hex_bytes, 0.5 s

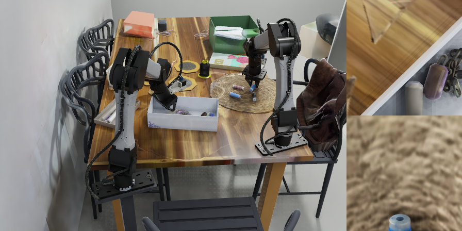R 384 845 1386, 15 96 23, 84 0 -54, 29. L -19 833 1186, 29 90 34, 64 9 -77, 33. Camera 873, 0 60 80, 100 1 0

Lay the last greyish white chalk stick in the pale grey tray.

7F3805809800800800AD98047F97F97F77FF7FCB30
